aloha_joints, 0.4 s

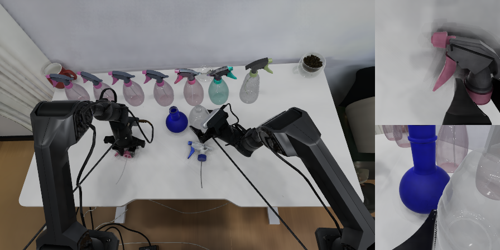R joints 29 160 -79 -19 -57 4, 447 28 46, 63 69 -35, 74 -67 0, 84. L joints -2 141 -75 9 42 -5, 332 306 22, -23 11 -97, -12 -99 -8, 33. Camera 2 -1 850, 47 9 -88, 0 -100 -10
[-0.032, 2.459, -1.314, 0.157, 0.732, -0.085, 0.33, 0.511, 2.797, -1.385, -0.324, -0.997, 0.076, 0.84]

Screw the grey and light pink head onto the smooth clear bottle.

[-0.041, 2.295, -1.269, 0.119, 0.837, -0.034, 0.00, 0.509, 2.677, -1.293, -0.337, -0.972, 0.102, 0.43]
